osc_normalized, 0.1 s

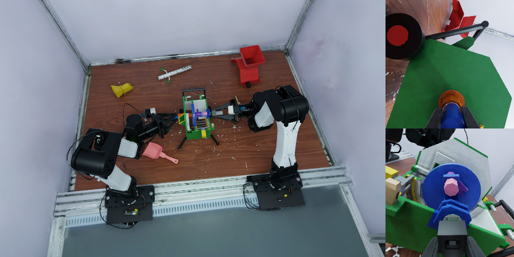R 295 -83 110, 0 100 -1, 90 0 44, 24. L 285 99 120, 49 -86 -15, 30 0 95, 18. Camera -199 45 936, 46 -2 -89, -9 -100 -2

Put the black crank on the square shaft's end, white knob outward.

[-0.001, 0.012, 0.000, 0.000, 0.000, 0.000, 0.53, 0.000, 0.000, 0.000, 0.000, 0.000, 0.000, 1.00]
